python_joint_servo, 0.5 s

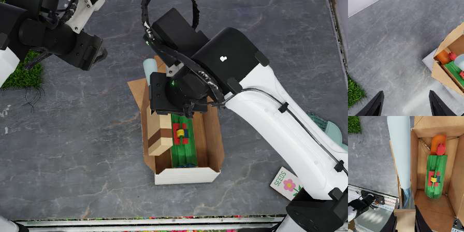R joints 44 104 116 -85 -9 44, 253 -18 246, 10 31 -94, 5 -95 -31, 22. L joints -19 100 104 -65 12 11, 387 133 243, 38 -36 -85, -57 -81 9, 66. Camera 0 -2 850, 36 -6 -93, -2 -100 5
right.servo_j([0.776, 1.813, 2.027, -1.485, -0.157, 0.764])
right.gripper.move(0.022)
left.servo_j([-0.330, 1.741, 1.824, -1.141, 0.217, 0.199])
left.gripper.move(0.066)

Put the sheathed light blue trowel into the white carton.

right.servo_j([0.821, 1.790, 1.795, -1.391, -0.051, 0.756])
right.gripper.move(0.000)
left.servo_j([-0.332, 1.751, 1.821, -1.163, 0.195, 0.211])
left.gripper.move(0.065)
